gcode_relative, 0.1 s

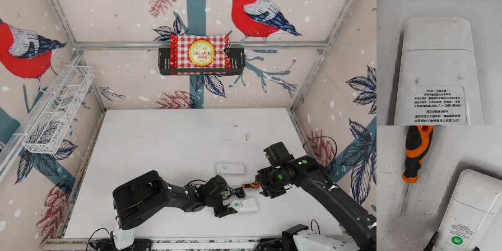R 190 -211 132, 16 22 -96, -92 -33 -23, 34. L 156 -119 33, 4 -76 -65, -100 -8 2, 54. Camera -126 70 885, 64 -1 -77, -1 -100 0

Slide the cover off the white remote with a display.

T1 G91 G1 X-0.7 Y1.0 Z-3.1 A-0.7 B1.1 C-1.3 S27.6
T2 G91 G1 X0.0 Y0.0 Z0.0 A0.0 B0.0 C0.0 S42.3
